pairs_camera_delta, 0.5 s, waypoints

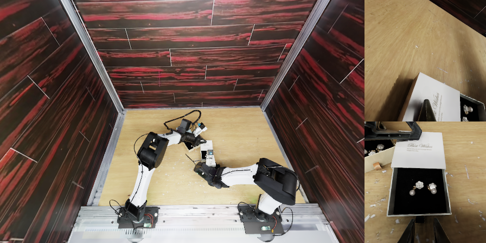R 161 252 905, 6 -18 98, 100 -1 -7, 25. L 147 131 975, 89 29 35, 21 43 -88, 0. Camera 892, -3 -63 -78

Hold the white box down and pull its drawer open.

R: position x=-5 y=-14 z=-29 rotation rx=-0.6 ry=-0.6 rz=-1.0 grip=+1 | L: position x=-3 y=-20 z=-23
